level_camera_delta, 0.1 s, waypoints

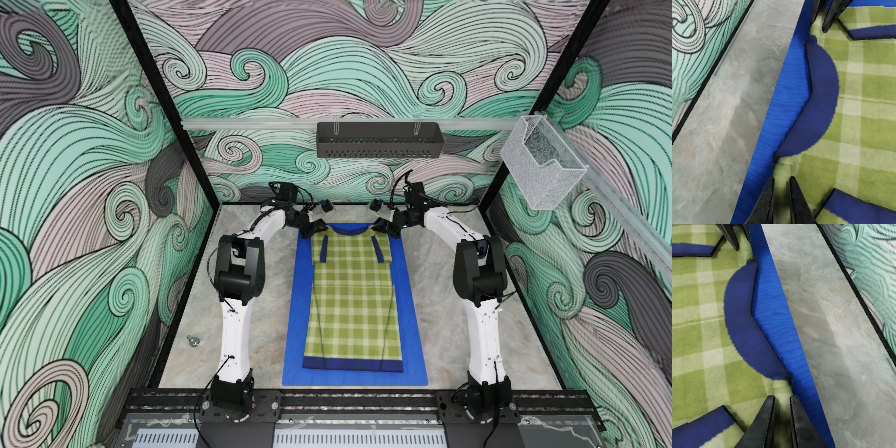R 136 778 658, -71 65 28, 26 -13 96, 11. L -41 778 658, 71 65 28, 26 13 -96, 11. Camera 899, 0 76 65, 100 0 0

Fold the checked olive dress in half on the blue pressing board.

R501452471506497508489 L500452473506504492489
